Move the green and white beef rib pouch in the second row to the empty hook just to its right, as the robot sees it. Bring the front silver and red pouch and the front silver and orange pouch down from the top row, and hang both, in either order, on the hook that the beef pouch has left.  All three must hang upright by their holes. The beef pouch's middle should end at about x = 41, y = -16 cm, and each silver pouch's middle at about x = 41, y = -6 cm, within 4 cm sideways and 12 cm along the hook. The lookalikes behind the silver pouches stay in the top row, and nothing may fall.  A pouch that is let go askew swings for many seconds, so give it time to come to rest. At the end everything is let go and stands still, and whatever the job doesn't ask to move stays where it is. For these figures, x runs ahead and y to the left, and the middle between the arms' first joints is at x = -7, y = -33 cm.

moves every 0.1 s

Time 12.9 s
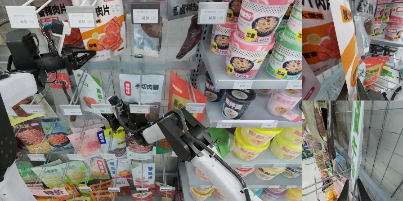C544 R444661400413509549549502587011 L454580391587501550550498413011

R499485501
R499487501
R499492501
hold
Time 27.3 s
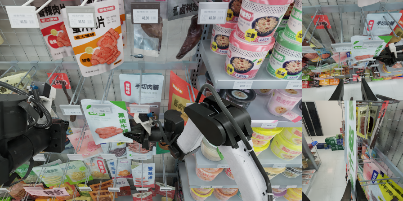C544 R473651363401508509509501600004 L443599331507554584600500492025

R499501507
R499502508
R499502509
R499503511
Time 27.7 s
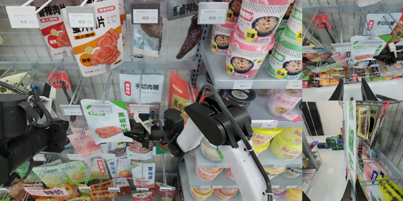C544 R473651364401507508508501600004 L443599331507554584600500492025

R499504511
R499504510
R500504508
R500504508498502500497
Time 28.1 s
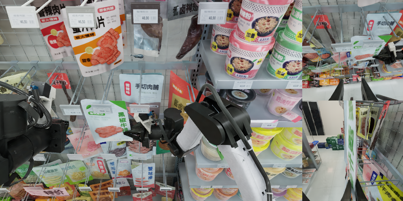C544 R473651364400507507507499600004 L443599331507554584600500492025

R500504507498502500497
R500504507498503501497
R500504507498503501497
R500504507498503500497
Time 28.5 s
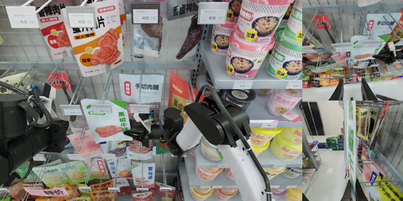C544 R473651365400506507507499600004 L443599331507554584600500492025

R500503505497503500497
R501503504498502500497
R501503503
R501502501
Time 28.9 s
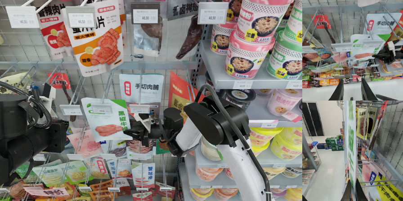C544 R473651366400506508508500600004 L443599331507554584600500492025

R501503501
R501503501
R501503501
R501502501
R501502501
R501502501
R501502501
R501502501
R501502501
R501502498
R501501495
R501501493
R502502492
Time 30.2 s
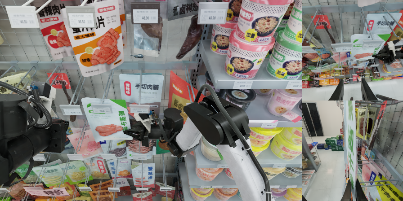C544 R473651366401506508508500600004 L443599331507554584600500492025

R503503493
R503504494
R502503494
R502504496
R502504498
R502505499
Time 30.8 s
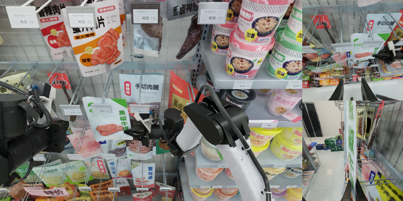C544 R473652367401506510510502599004 L443599331507554584600500492025

R502504501
R500503501
R500503501
R500502502
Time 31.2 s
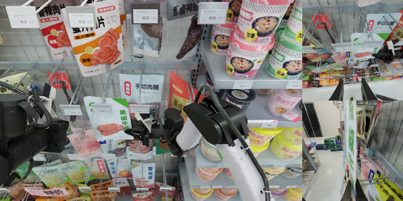C544 R473653368401506510510502599004 L443599331507554584600500492025

hold
hold
hold
hold
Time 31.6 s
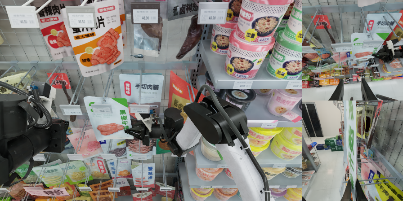C544 R473653368401506509509502600004 L443599331507554584600500492025

hold
hold
hold
R500501498
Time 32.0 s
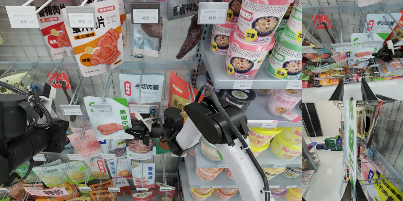C544 R474653369401506509509501600004 L443599331507554584600500492025

R500501501
R500502505
R498502511500504500497
R497503517500510501497
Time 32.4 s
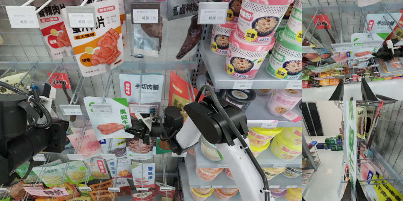C544 R473653370400506508508499600004 L443599331507554584600500492025

R495504524499517502497
R494505531498523502497
R492505527498523502497
R491504519499519502497
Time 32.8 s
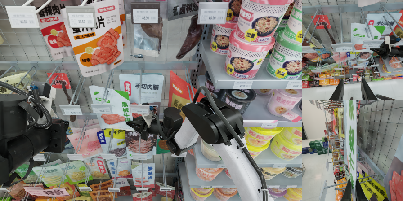C544 R474653381405504530530500595004 L443599331507554584600500492025

R492505513499516502497
R492505509499511502497
R492505507499509501497
R492504504500507501497
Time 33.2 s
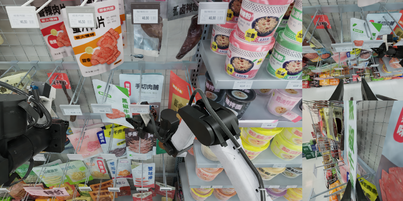C544 R473654386410503543543500590004 L443599331507554584600500492025

R492504502500505501497
R493505501
R493505500
R493505499
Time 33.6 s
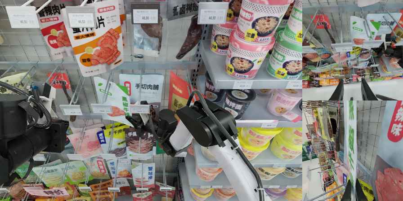C544 R472655389412502547547500588004 L443599331507554584600500492025

R493504496
R493504493
R494505491
R494505491
R494505491
R494505491
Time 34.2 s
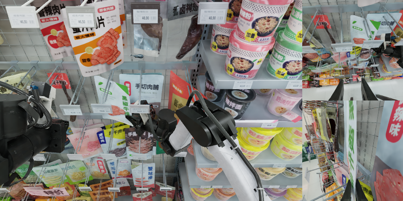C544 R472655390412502548548501588004 L443599331507554584600500492025

R494504492
R495503493
R496501495
R496501495
R497501495
R497501495
R497501496
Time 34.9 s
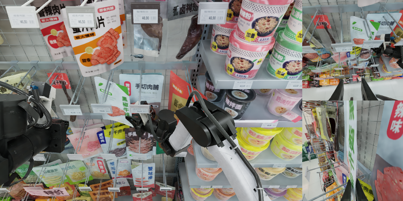C544 R472656389412502548548501588005 L443599331507554584600500492025

R498501497
R498501497
R499501498
hold
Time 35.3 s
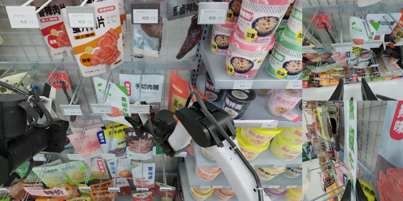C544 R472656389412502547547501588005 L443599331507554584600500492025

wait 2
R500501499500500500514
R500501499500500500508
hold
R501502500
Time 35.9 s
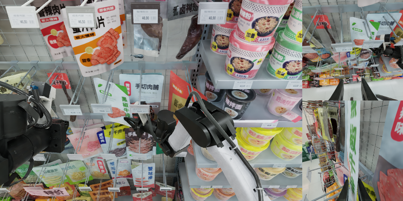C544 R471655388412502547547501588013 L443599331507554584600500492025

R501502501
R501502501
R501502500
R508502498499500499500
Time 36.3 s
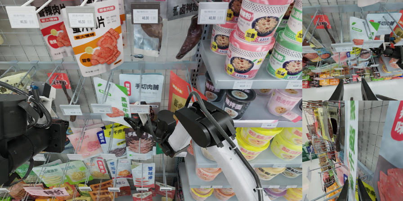C544 R471656388412502547547501588013 L443599331507554584600500492025

R515501496499500498500
R521501494499500497500
R523493494500500498500
R529484497501501498505
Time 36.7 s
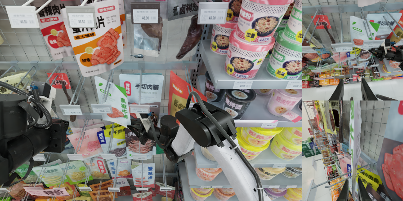C544 R476663383411509545545504589014 L443599331507554584600500492025

R533475497502501498505
R532471491503500497506 L493499499
R529473484503499496500 L486498498500501500500
R519477474503497496508 L484498496
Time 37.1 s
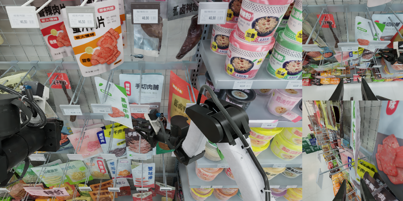C544 R484661378412514545546504589020 L439599331504554584600500496025

R510480467503496497507 L490497496500507500500
R505481469503496498500 L497495497501509500500
R499480467503497497500 L499494498501510500500
R493479462502496496500 L499496498501510500500
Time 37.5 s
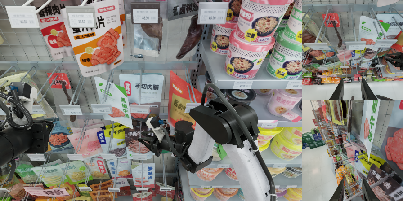C544 R487661365411521539541504591027 L433598330503554584600500496025

R491479461502496495500 L497496499501509500500
R492477463502497495506 L496497499500510500500
R493475465502499495506 L495497500500510500500
R493474470503499496500 L496496501501509500500
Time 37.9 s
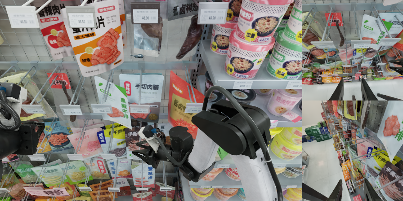C544 R483657350410529532535505594032 L428598329505555583600499494025

R494463479504500499500 L497496501502510500500
R496456487504501501500 L496495500502509500500
R496447491505501502500 L494495501502508501500
R497458495504501503500 L498495502502508501500
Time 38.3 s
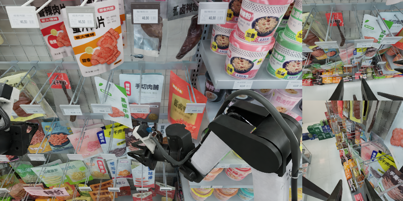C544 R480647344410530530533503594032 L425597328508555583600499491025

R499458497504501504506 L498495502502507501500
R501459497503501504506 L495495501502506500500
R499447497503500505500 L491496500502506500500
R499455499504500506500 L494496501502506500500
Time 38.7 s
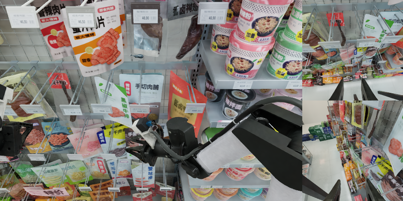C544 R481639343409530530532502595038 L422597328509555583599499490025

R498452502504500507500 L495495502502506501500
R498449503503500507500 L494494501503506501500
R498437503504500509500 L490495500503505500500
R498443504505500510500 L493496501502505500500
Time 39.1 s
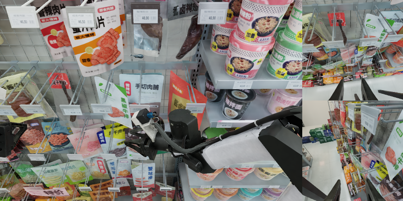C544 R480627343408526530532501595038 L418596327511556582599499487025

R499445503504499509500 L499496502503505501500
R501448503502499508500 L502495502503504501500
R502437503504499510500 L502496502503503500500
R501444503504499510500 L502496502502502499500
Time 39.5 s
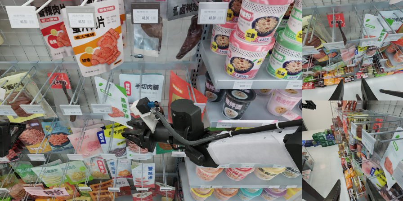C544 R479618342407522529530501595038 L418596327513555583599500485025

R505446504504500510506 L502496501
R509447506502500509506 L501497501
R511439508503500510500
R509445506504500510500
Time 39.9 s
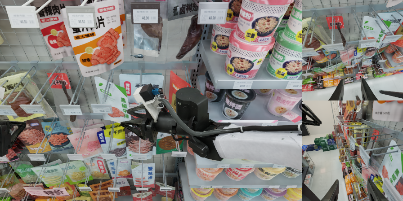C544 R480604343405514528529501596043 L418595328514554583599500483025

R509446506504499510500
R511447507502499509500
R512440509503499510500
R512445519504499510500
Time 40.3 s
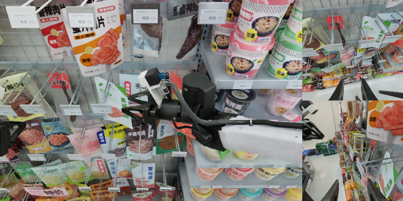C544 R482593346404507527527501596043 L418595328515553583599500483025

R512456529503498507500
R511469537501499505500
R508481540499498502500
R507485540
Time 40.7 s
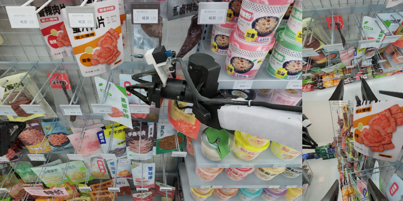C544 R484585359404503527527501596043 L418595328515553583599499483025

R507483539
R503484536501498502500
R500486531
R498489526
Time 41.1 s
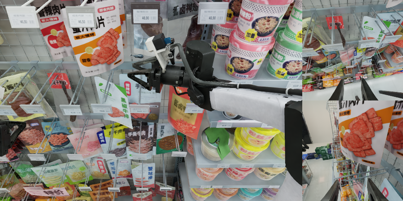C544 R483584371403503525525501597043 L418595328515553583599499483025

R501490517
R502489516
R503488516
R503489517
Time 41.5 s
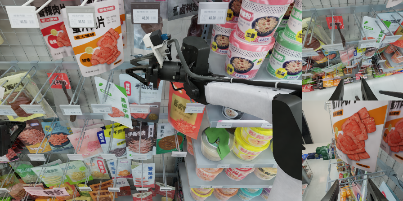C544 R482583375403502524524501597043 L418595328515553583599499483025

R503491515
R503491514
R504490514
R504490514
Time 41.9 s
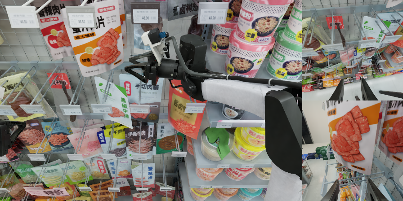C544 R481584377403503523523501597043 L418595328515553583599499483025

R504490513
R505490510
R506491508
R507490507
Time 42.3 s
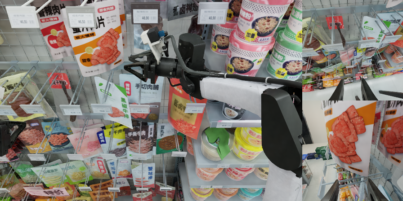C544 R480584379403503523523501597043 L418595328515553583599499483025

R507490506
R507490506
R507491506
R506492505
R503495502
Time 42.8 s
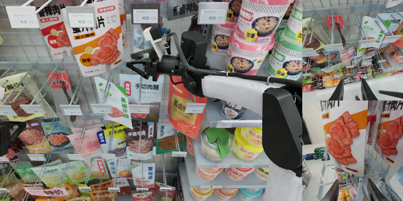C544 R481582381403502525525501597043 L418595328515553583599499483025

R501496500
R501497499
R501497499
R501498500
R501498500
R500498499
R500498499
R500498499
R500498499
R500498499
R500498499
R492500502
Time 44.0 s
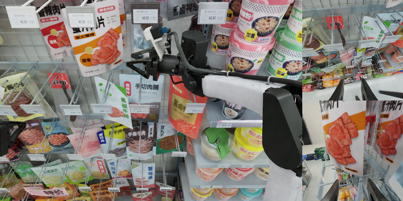C544 R482582381403502525525501597043 L418595328515553583599499483025

R484503505
R477505508
R471513509
R468517507497500499500
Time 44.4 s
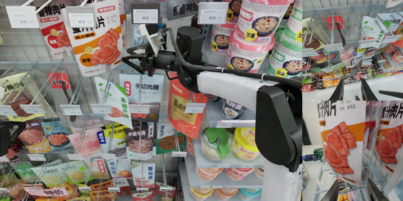C544 R477579383403500524524499597043 L418595328515553583599499483025

R469515506497501499500
R478512505
R485511500498498498490
R489511495499494498490
